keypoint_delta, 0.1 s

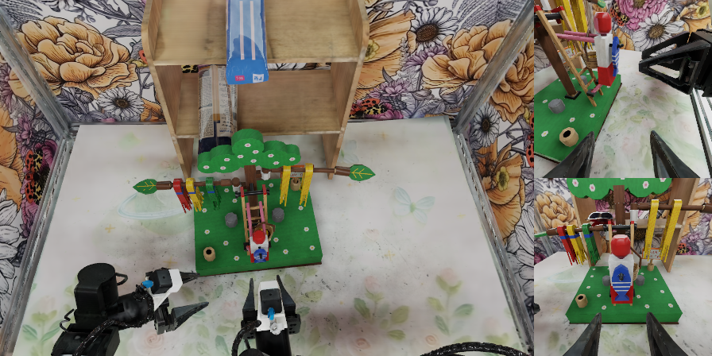R 2 748 229, -12 12 99, 99 1 12, 46. L -130 777 225, 90 24 35, 36 0 -93, 56. Camera 926, 1 85 53, 100 -1 0

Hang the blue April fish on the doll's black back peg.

R503492491496497499496499501 L500500500502500496498500504
